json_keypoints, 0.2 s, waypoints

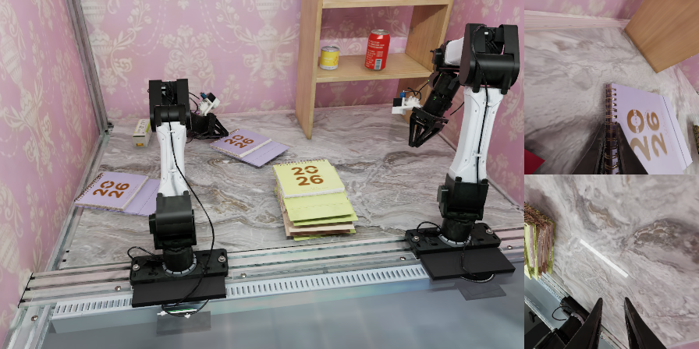R 293 -338 106, -10 37 -92, 48 -79 -37, 30. L 576 179 20, 24 -81 -54, -64 -55 53, 15. Camera -635 224 657, 83 -12 -55, -14 -99 0
{"right": {"points": [305.3, -382.6, 217.1, 281.3, -318.1, 115.7, 305.0, -357.5, 97.2]}, "left": {"points": [546.8, 276.2, 85.0, 564.9, 169.9, 29.6, 587.3, 189.1, 11.0]}}

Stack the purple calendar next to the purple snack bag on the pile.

{"right": {"points": [305.2, -382.2, 216.8, 281.4, -317.9, 115.2, 304.8, -357.3, 96.8]}, "left": {"points": [542.4, 278.9, 156.0, 566.7, 176.5, 97.5, 579.9, 187.5, 87.1]}}
